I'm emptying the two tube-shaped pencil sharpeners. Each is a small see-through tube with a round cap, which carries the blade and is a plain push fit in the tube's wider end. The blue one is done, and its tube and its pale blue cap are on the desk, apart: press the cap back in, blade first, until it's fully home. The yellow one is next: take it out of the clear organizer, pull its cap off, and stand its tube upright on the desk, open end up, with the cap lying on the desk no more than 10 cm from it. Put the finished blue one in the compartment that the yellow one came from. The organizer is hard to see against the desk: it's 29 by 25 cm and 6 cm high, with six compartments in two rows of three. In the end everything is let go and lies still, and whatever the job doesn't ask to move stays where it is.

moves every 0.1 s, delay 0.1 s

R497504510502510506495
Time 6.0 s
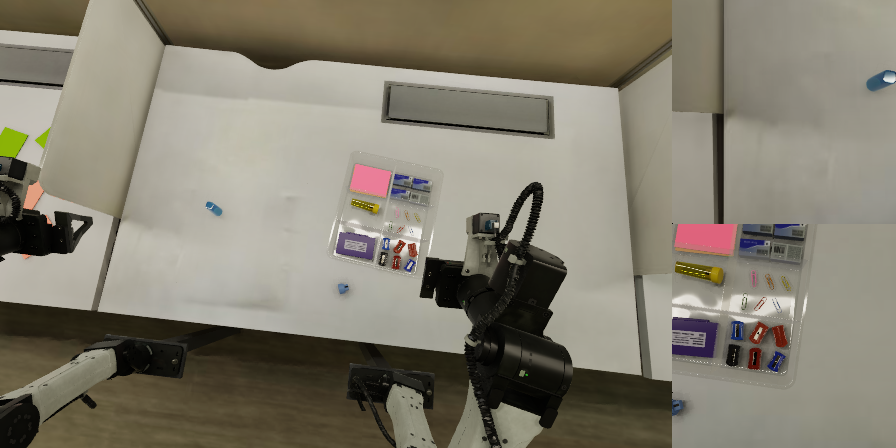C578 R550642263506588547600498492094 L376642282507588547599498488094

R495508520504521512495
R484525541504539525493
R474538558504553535493
R466549567502561540493
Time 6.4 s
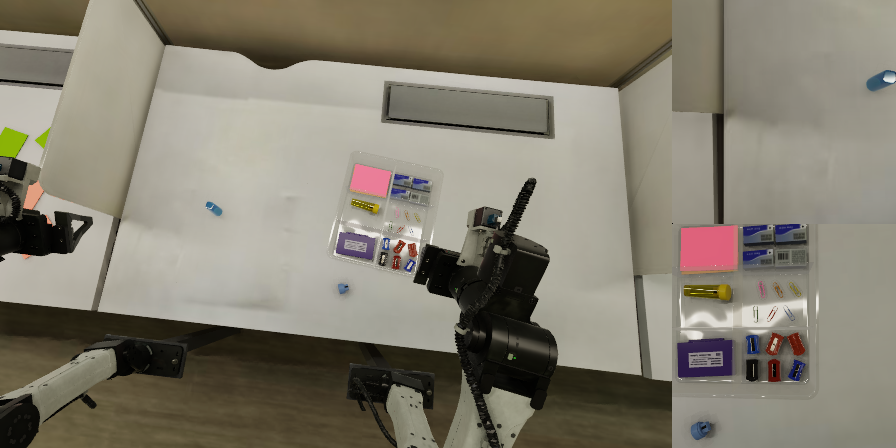C578 R546647268503588547595511472087 L376642282507588547599498488094

R464551568502565541493
R463548566502567540493
R462547563501568540493
R459549560499568539493
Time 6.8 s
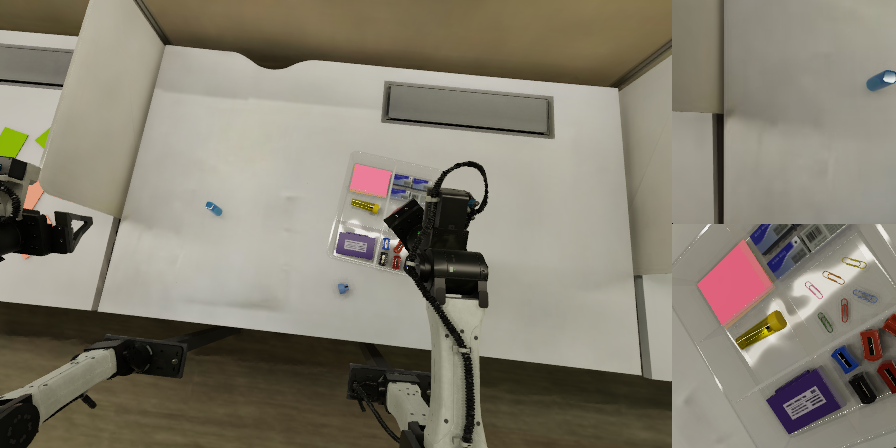C578 R531668289494590543548540422075 L376642282507588547599498488094

R457553556497567538493
R462557546494557531493
R468560537492549525493
R483548523492532515493
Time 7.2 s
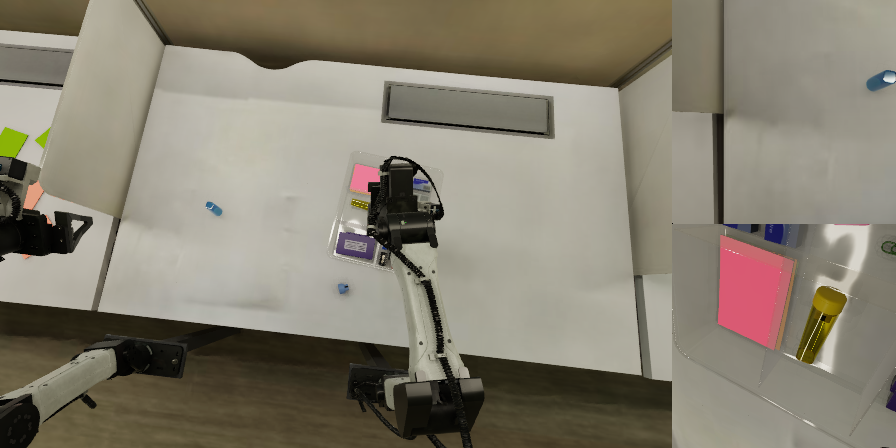C578 R519687304489591540488539409065 L376642282507588547599498488094

R493535513493519507493
R499517506497510503493
R500506504499506501493
R500503503500504500493
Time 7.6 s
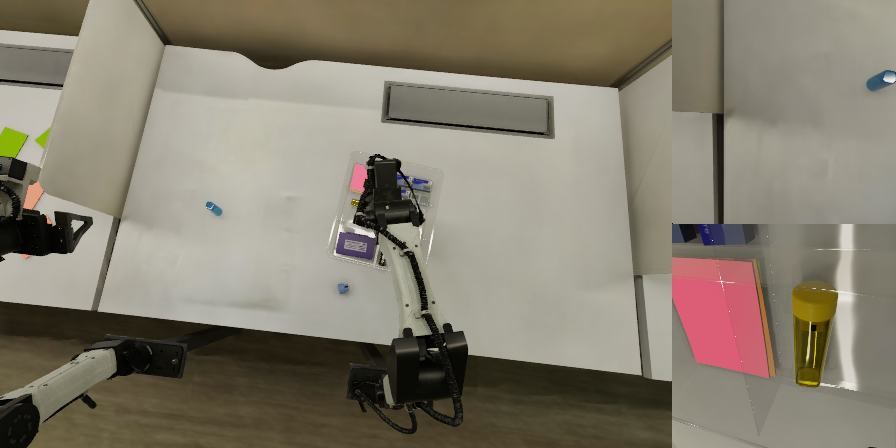C578 R517695307489592537472533410055 L376642282507588547599498488094

R500503501499503500493
R500503501499502499493
R500504500499501499493
R500504500499501499493
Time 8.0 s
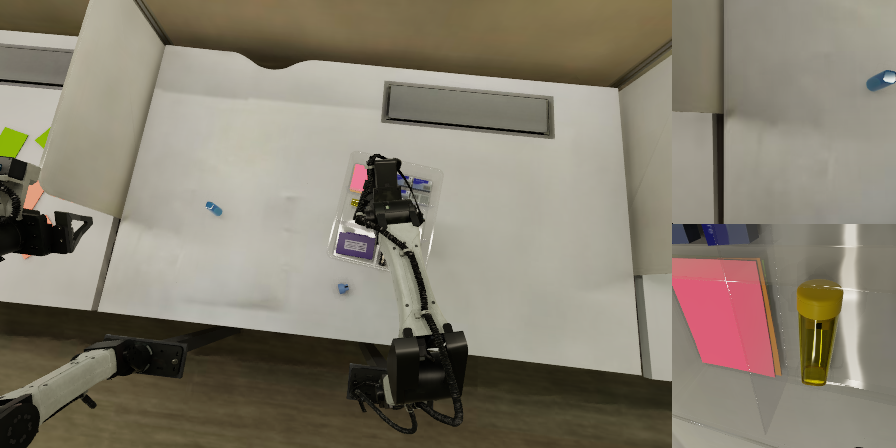C578 R517695307489592537471533410047 L376642282507588547599498488094

R500503500499501499493
R499503500499500500493
R499501500499500500493
hold
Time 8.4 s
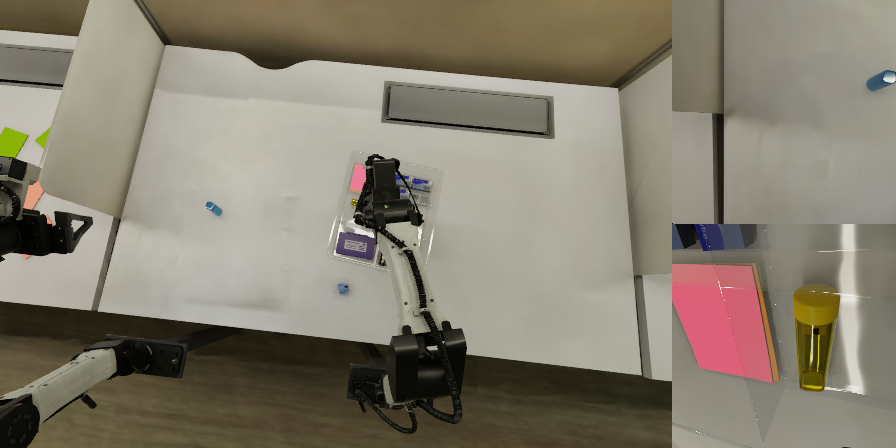C578 R517696307490593537470532410037 L376642282507588547599498488094

hold
R500498500
R500498500
R500498500
R500498500
hold
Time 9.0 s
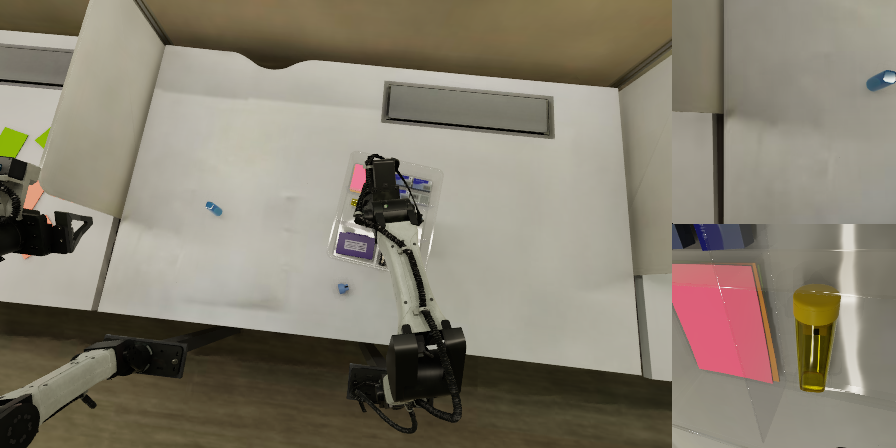C578 R517696307490593537470533410034 L376642282507588547599498488094

hold
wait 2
R501505500
R501510501498500500500
R502522503495500499500
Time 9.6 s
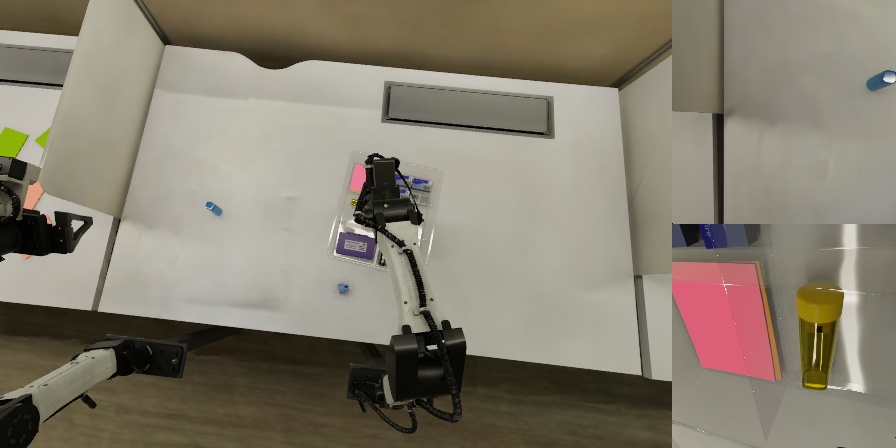C578 R517696307490593537470533410034 L376642282507588547599498488094

R502533504492500499500
R503537504491500499500
R504537503491500499500
R503531503493500499500
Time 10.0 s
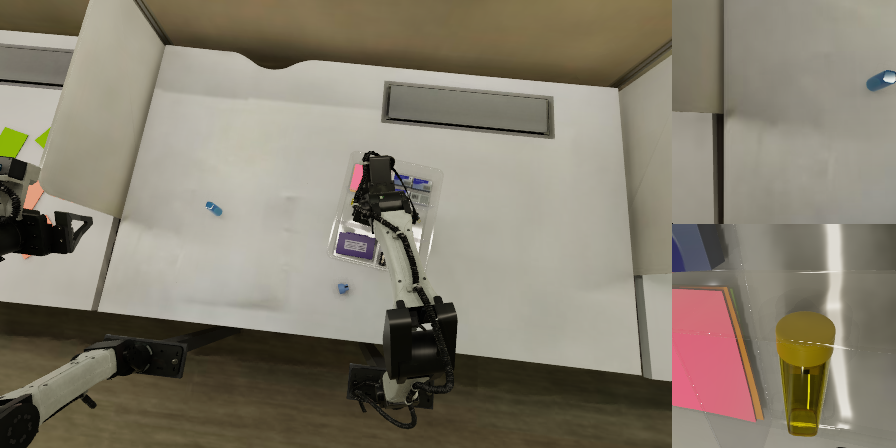C578 R517706308491595529471525408034 L376642282507588547599498488094

R503527502494500499500
R503519501496500499500
R503513501
R503506501
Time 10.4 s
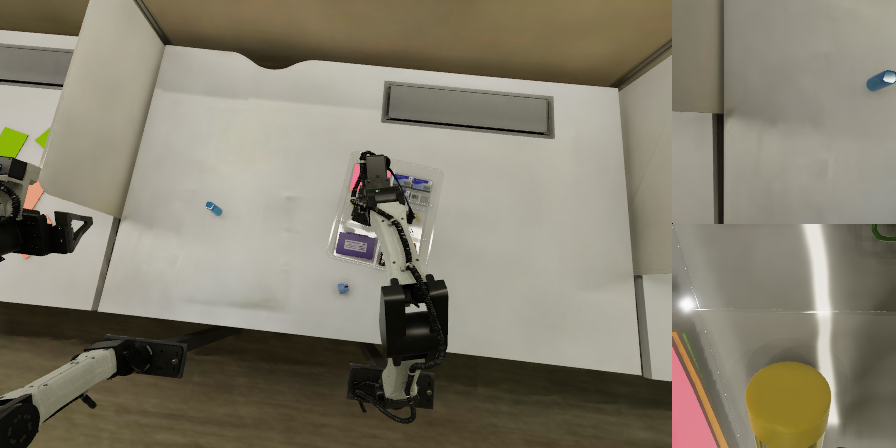C578 R517715309492597522471519406034 L376642282507588547599498488094

R503503501
R503502501
R503502502
R503502501
R503502501
R502502501
R502502501
R503502500
R502502500
R502502500
R502502500
R502501500
hold
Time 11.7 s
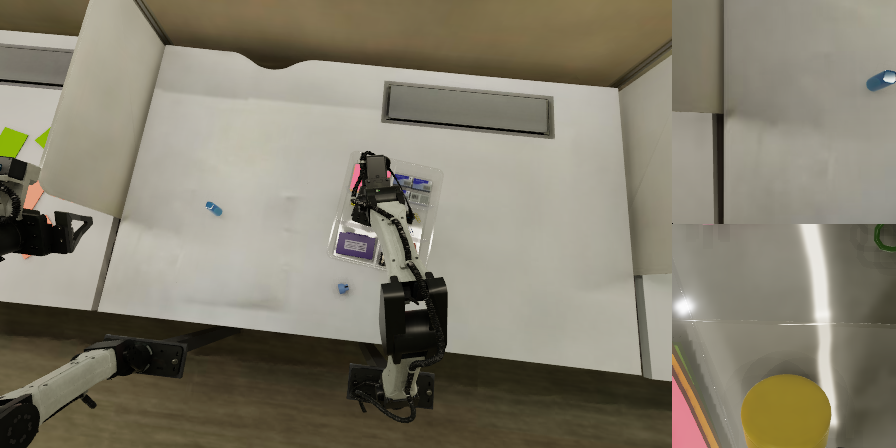C578 R517716309492597522471519406034 L376642282507588547599498488094

hold
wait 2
R500500499499500500495
R500501499499500500495
R500500499499500500493
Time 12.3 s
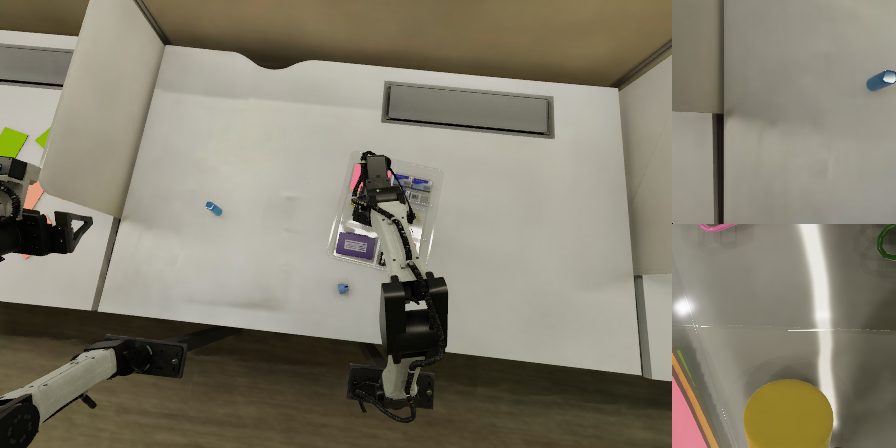C578 R517716309492597522471519406031 L376642282507588547599498488094

R499499500500500500493
R499498501500500500493
R499498501500500500493
R499498501500500500493
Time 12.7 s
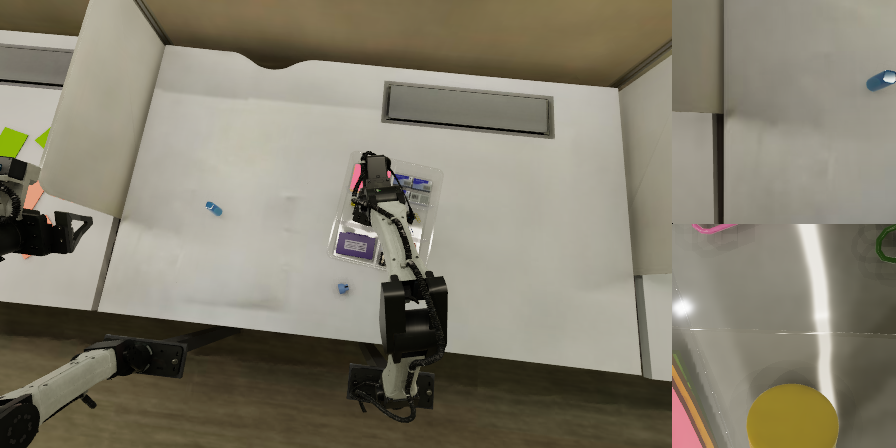C578 R517716309492597522471518406023 L376642282507588547599498488094

R500498501500500500495
R500499500500500500495
R499493499501500501506 L513501508502502493500
R499487498503500501500 L525501516504504486500
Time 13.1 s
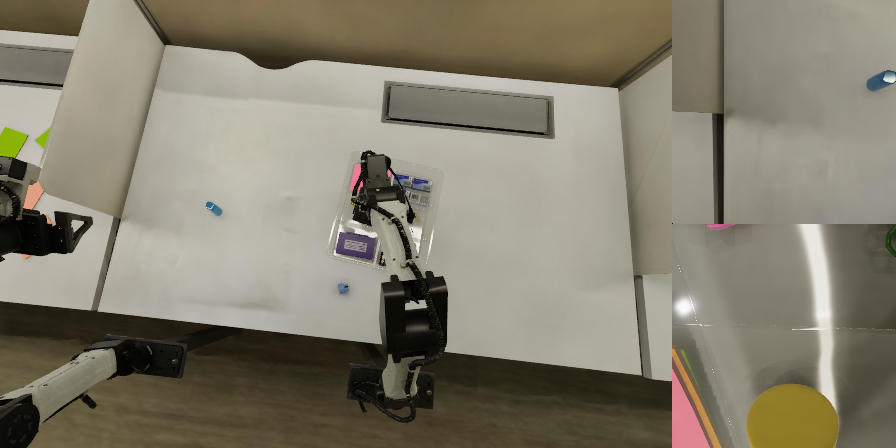C578 R517716309492597522471519406023 L376642282507588547599498488094

R499472497506499501500 L552507528505509472495
R498457496509499502500 L576512538505515461495
R493440496515496504500 L591515539503518454493
R488429496518493506500 L595512537501520452493
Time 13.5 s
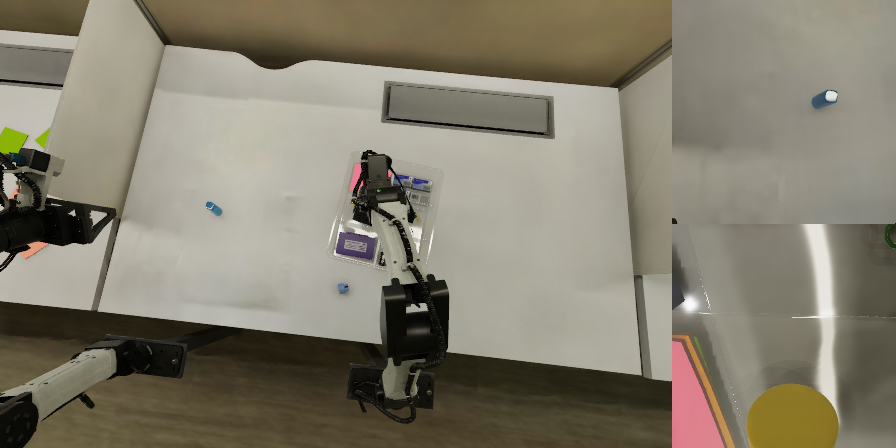C578 R517712310492596525471522407023 L389646289531583546595476480089

R469430498523482512500 L597507530498522450493
R453436500526472517500 L598503525495524449493
R435445498529461521500 L597505518491526450493
R423445499533454522500 L594506511487528452493
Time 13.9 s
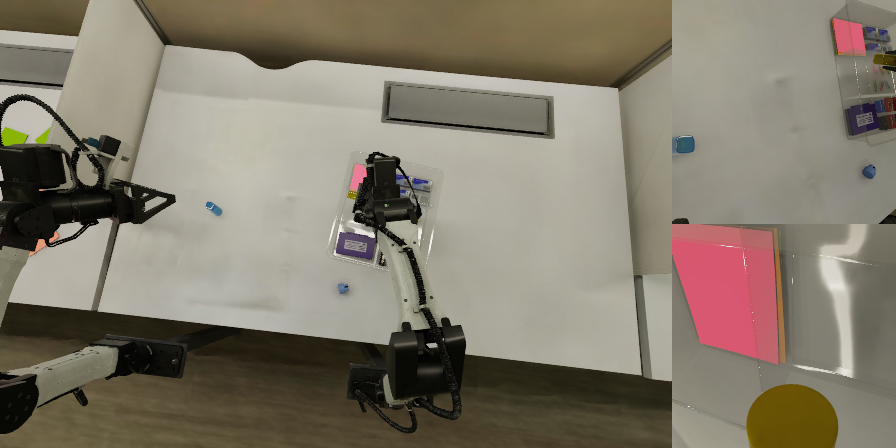C578 R512694309481589540482537409023 L417655297572563530570436467079

R420443497538451522500 L573504505488523463493
R422439495541450522500 L551502500491518473493
R424436490545449522500 L527493497496511483500
R424433486549448523500 L514489496499507489500
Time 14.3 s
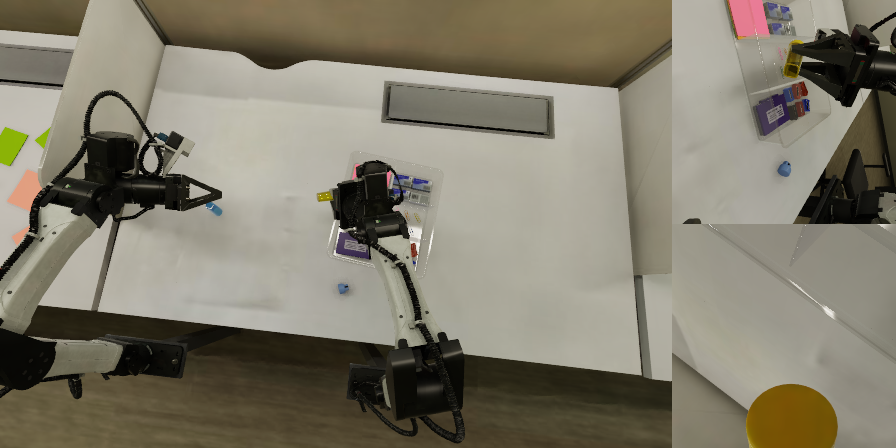C578 R490686308444569545513562422023 L439662300592539506538414468069

R425434478553447523500 L508491495499505492500
R427435471555447523500 L506494495498504494500
R432441465557447522500 L506496495498504495500
R436450461557448522500 L505497495498504496500
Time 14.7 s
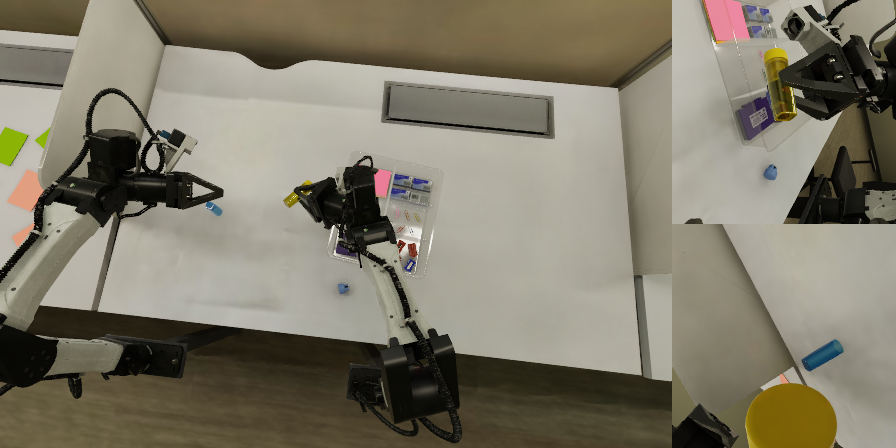C578 R473675305418543537526587458023 L440660300593535505535412466069

R444467459553452520500 L504499496498503497500
R452479457549455519500 L503500497499502498500
R464483462539464516500 L502500498
R474483468532472513500
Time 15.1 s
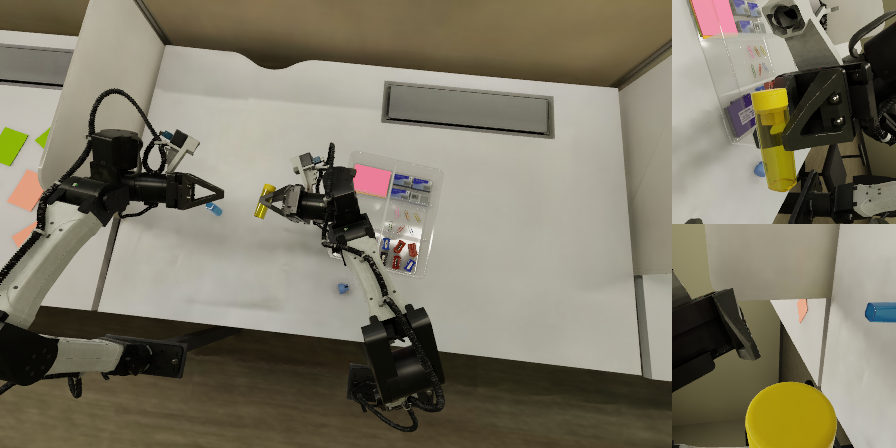C578 R454671296402517508517598510023 L441659299595532502531411467069

R485480477524481510500
R491478484519487509500
R495479488515490507500
R496483489512492506500
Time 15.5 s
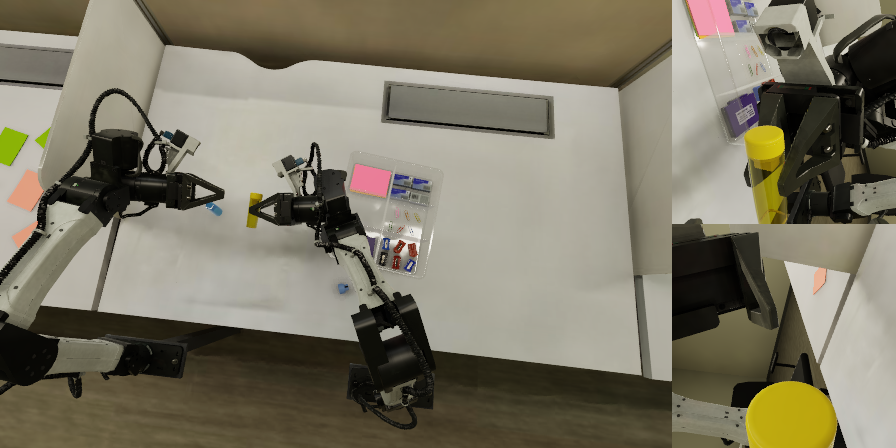C578 R452670293401512500511597523023 L441659299595532502531411466069

R496485490510493505500
R496486490509493505500
R496488491507494504500
R497491493506496503500
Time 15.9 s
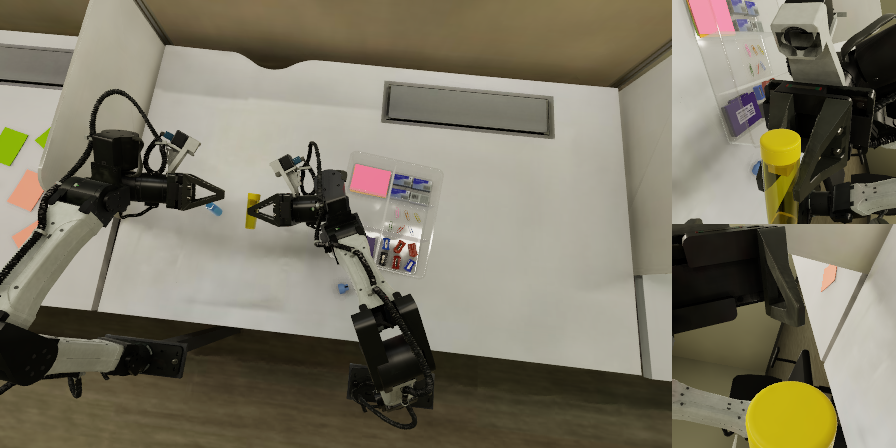C578 R451667291400509497508595529023 L441659299595532502531411467069

R499495497504498501500
R500497500
hold
hold
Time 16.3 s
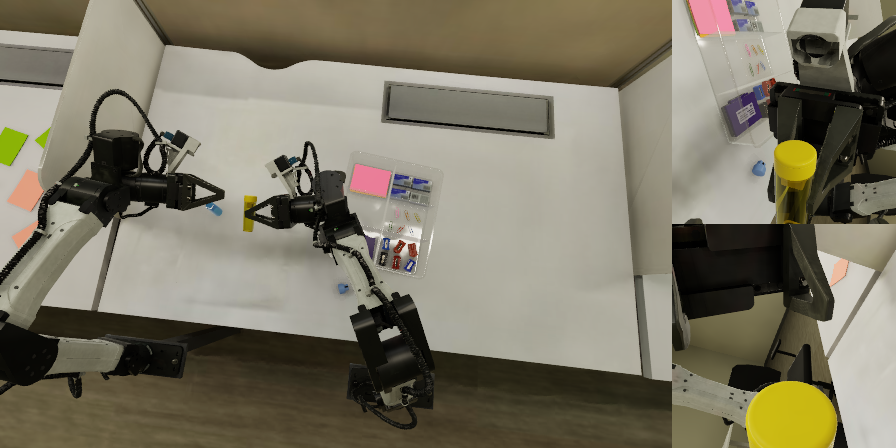C578 R450666290400507494505594534023 L441659299595532502531411467069

hold
hold
L505500502
L511500503501500501500
L522503503
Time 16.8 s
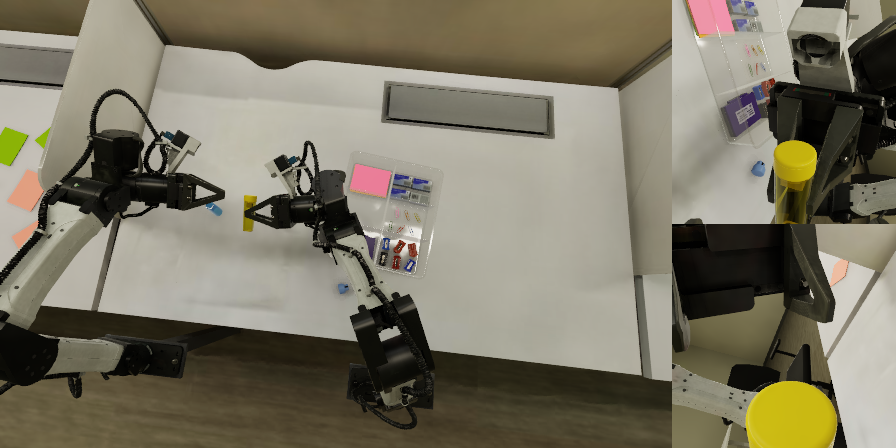C578 R450666290400508494505594534023 L442659299595532501530411467069

L528506505502500501500
L529510506
L527512508501498501500
R500498501 L519511508501497502500
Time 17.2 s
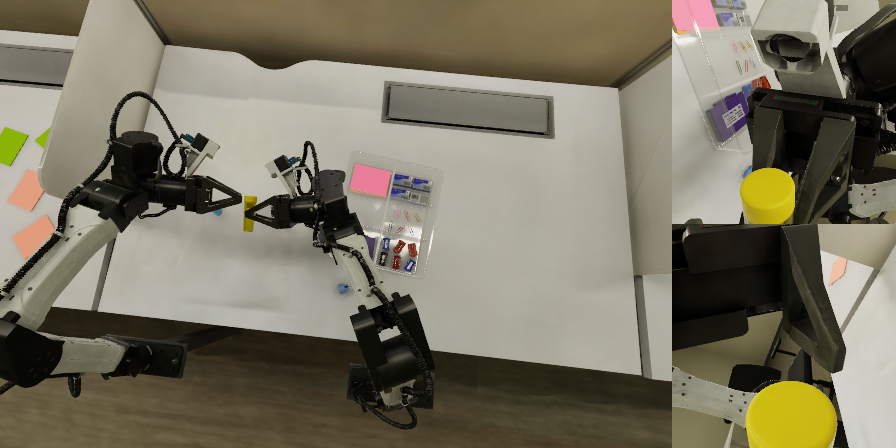C578 R450666290401508494505594532023 L452661297595531498529411465069

R500498501 L514509508501497502500
R500498501 L507506508501497502500
R500498501 L503505508501497501500
R500498501 L500505507501497501500
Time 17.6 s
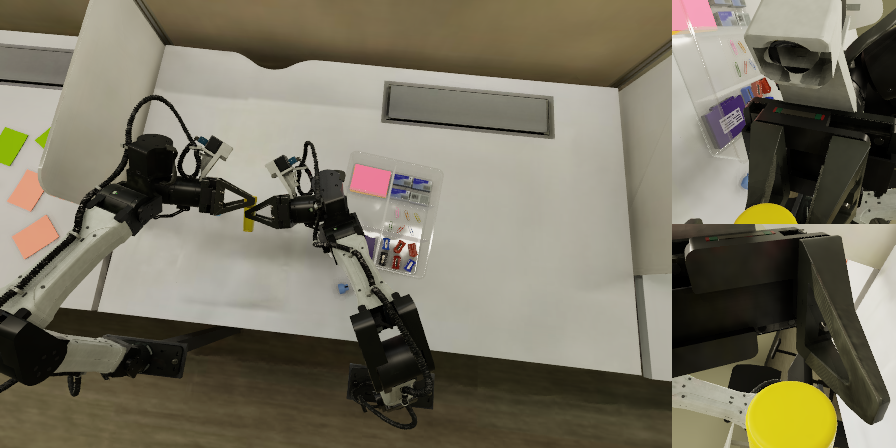C578 R450666290401508494506594532023 L456662297595532498529411465069

R500498500 L500504507501497501500
L499504506501498502500
R500498500 L499503506501498502500
R500498500 L500502505
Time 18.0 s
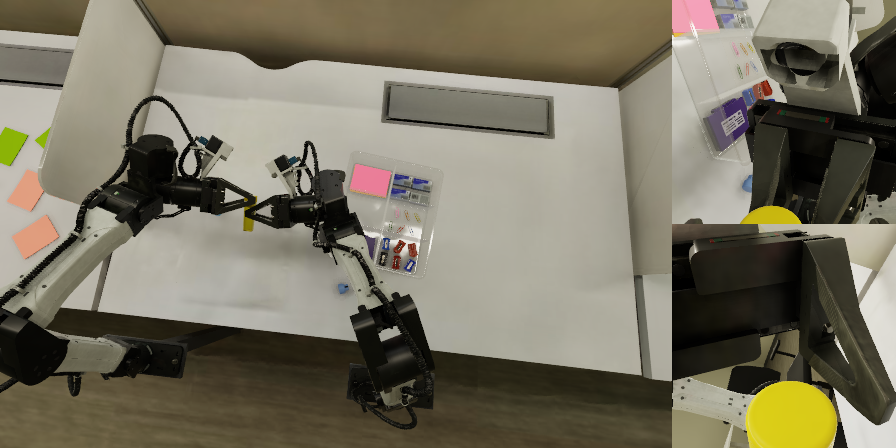C578 R450666290400508494506594532023 L456663298595532499530411466069

R500498499 L500501504
R500498499 L500498503
R500498499 L500497502
R500498499 L500497501
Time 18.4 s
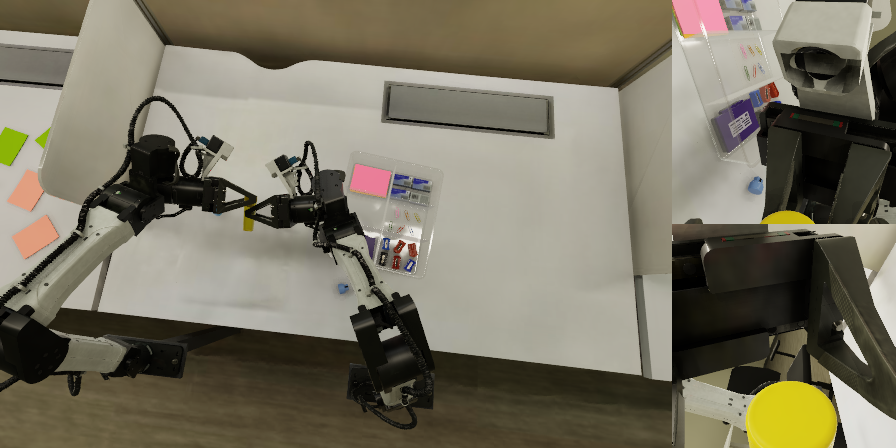C578 R450666290400508494506594532023 L455664298594533500531411466069

R500498499 L500496501
R501498499 L500496501
R500498499 L500497501
hold
hold
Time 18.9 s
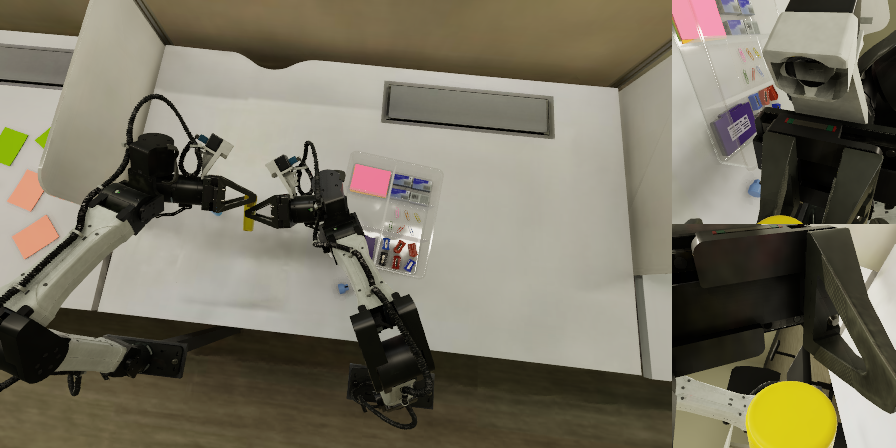C578 R450666290400508494506594532023 L456663299594533501531412465069

hold
hold
hold
hold
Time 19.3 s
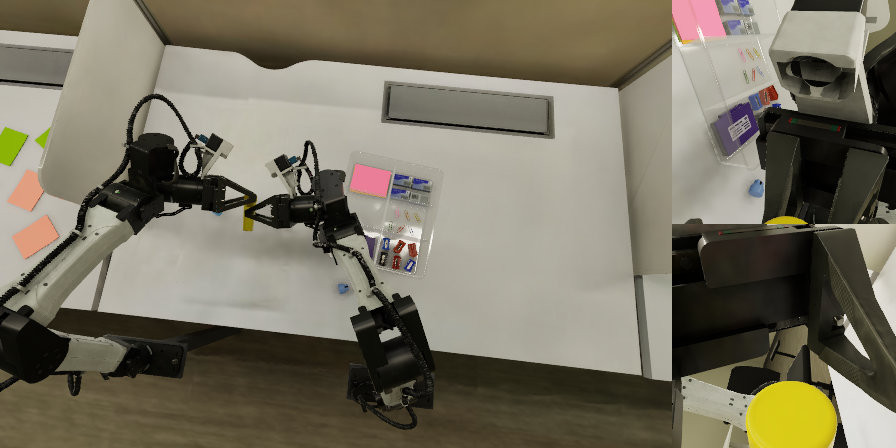C578 R450666290400508494506594533023 L456663299594533501531412465069

R500501500499500500490 L500500499500500500460
L500500499500500500460
L500500500500500500460
L500500500500500500471
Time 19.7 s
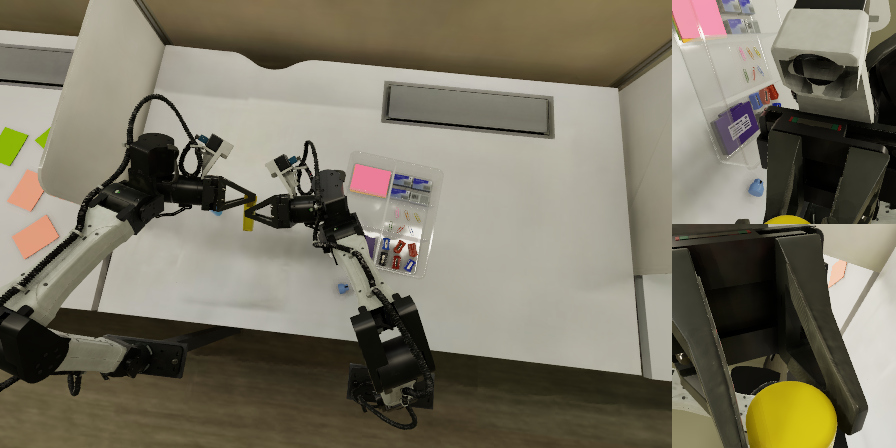C578 R450666290400508494506594533022 L456663299594533500531412465028

L500500500500500500476
L500500500500500500476
L500500500500500500476
R498505489497495500490 L498495509505497499490
R495508478494490500490 L495489518510494499490
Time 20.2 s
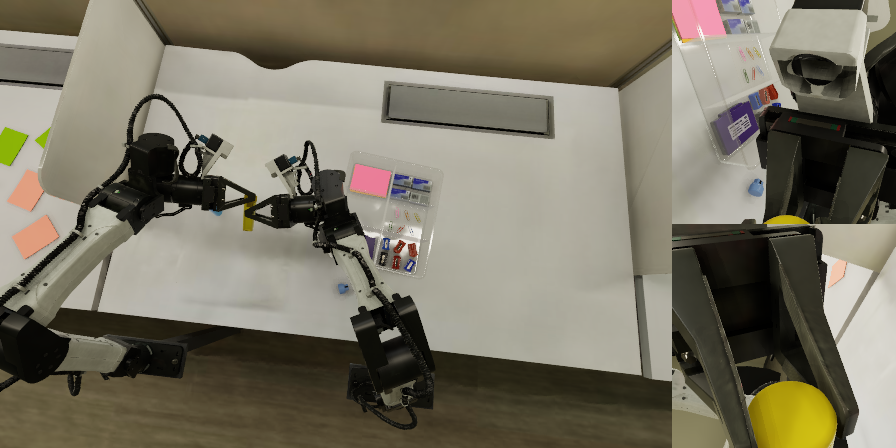C578 R450666290400508494506594533022 L456663299594533500531412465025

R494512467491484500490 L493482528516491499490
R492516455488478500490 L492475537521489499490
R491519443484473500490 L489466546526486498490
R491521432481468500490 L485458556532483497490
R491521433481468500490 L486458555531483497490
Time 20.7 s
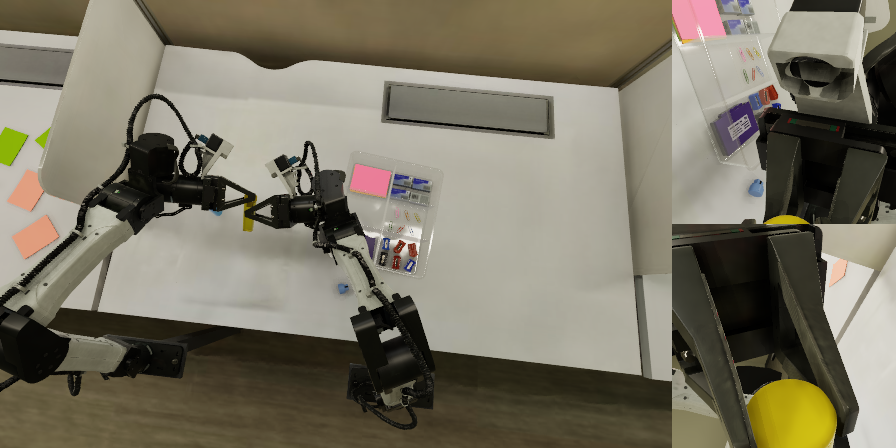C578 R450666290400508494506595532022 L456663299594533500531412465025

R491521434481468500490 L486458554531483497490
R495518446487478500490 L489467546522488498490
R506510483497498499490 L497487517503499499490
R515505509505513499490 L508503494488509500490
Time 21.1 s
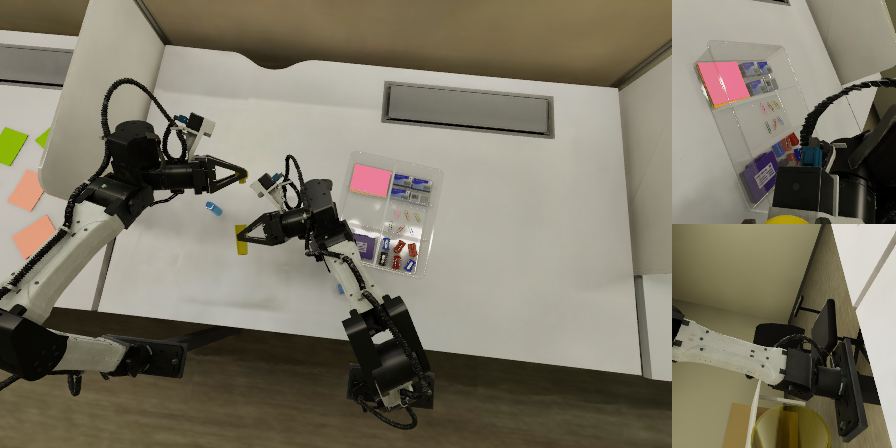C578 R447668277403505475499597524022 L452656311593531518536419454025

R517497522512522500490 L511517482478514501490
R513495521512519501490 L509517479481512500490
R508500516508512500490 L506511480487509499490
R504505510504506500490 L504502484493506498490
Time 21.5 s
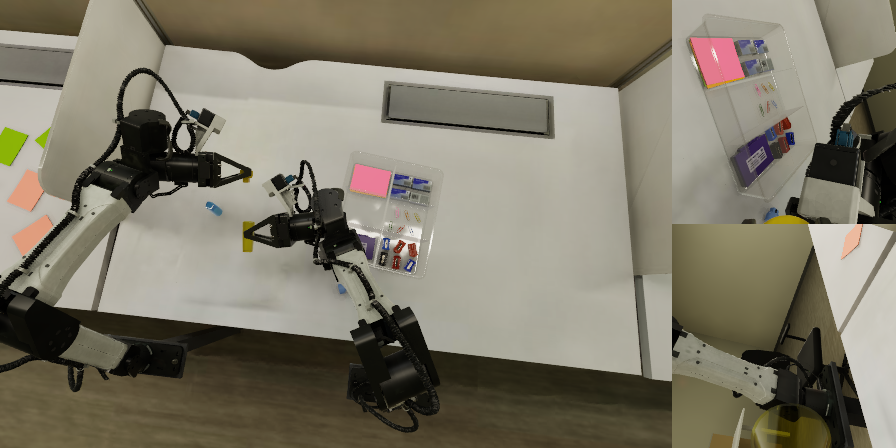C578 R450667280401507489503595531022 L454660311594534507534414463025

R503508506501504499490 L503498488497505498490
R504508505501503499490 L503497491498504498490
R504509504 L503496492499504498490
R504509502 L503496494499503498490
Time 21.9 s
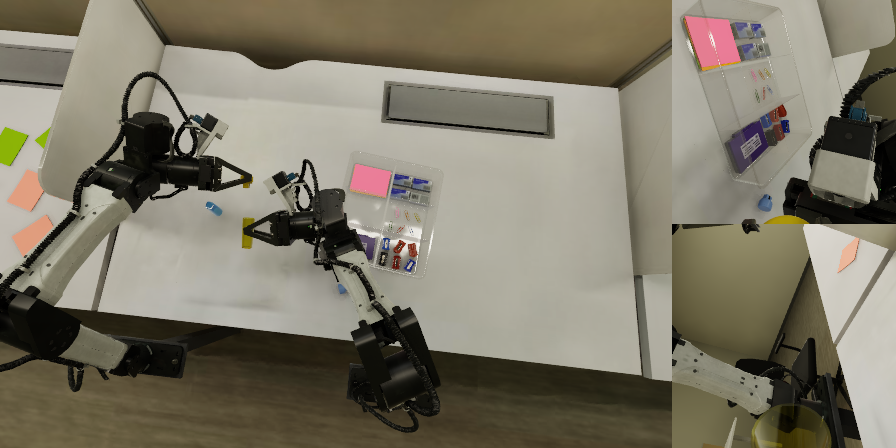C578 R450666281400507493504594533022 L454661308594534502533412465025

R503508501 L503496496
R501506500 L502497498
R500503500 L501497500
R500503500 L500498501
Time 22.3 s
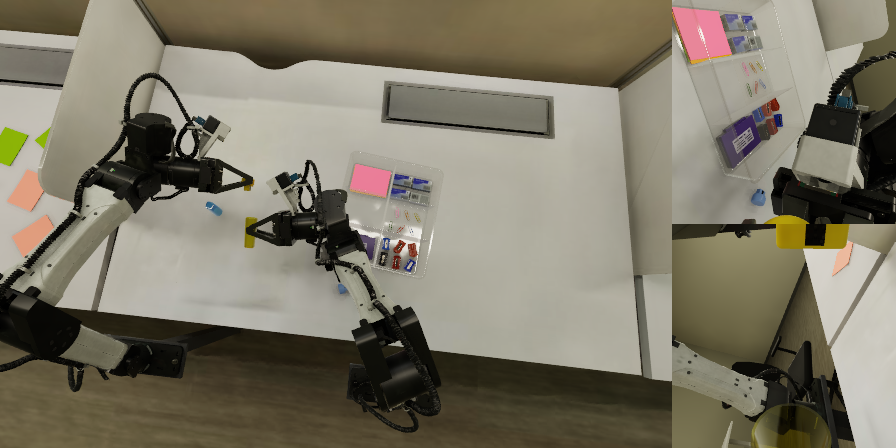C578 R451668282400507494505594534022 L455660307594533500531411465025

R500503500
R500503500
R500503500
R500503500
R500503500
R500503500
R500503500
R500503500
R500502500
R499507508506507498506 L498508502494496504506
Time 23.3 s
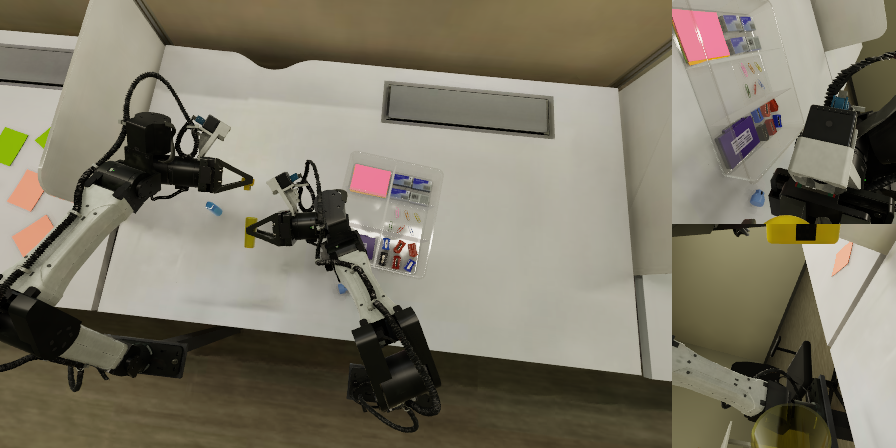C578 R451668282400507494505594534022 L455660307594533500531412465025

R498512516514515497500 L498516503488492509500
R498522526526527492500 L497532506478484518500
R498526532536536488500 L497548508469478526500
R501524535545541483500 L495559507464473532500
